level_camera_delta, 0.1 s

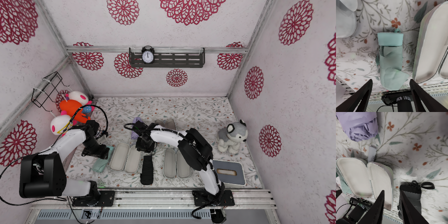R -151 805 383, -34 94 1, 94 34 -6, 32. L -387 793 342, 0 100 -5, 97 -1 -22, 79. Camera 862, 0 76 65, 100 0 0

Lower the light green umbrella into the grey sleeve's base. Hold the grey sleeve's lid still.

R497515502501501501499 L500522507504501500499
